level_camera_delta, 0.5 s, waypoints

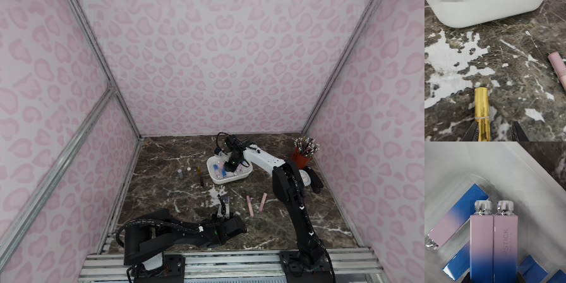R 89 849 543, -24 95 18, 51 -3 86, 38. L 62 840 289, 21 64 73, 98 -12 -18, 31. Camera 893, 0 75 66, 100 1 0

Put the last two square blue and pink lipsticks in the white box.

R489500499499498506495 L490504504504495503499
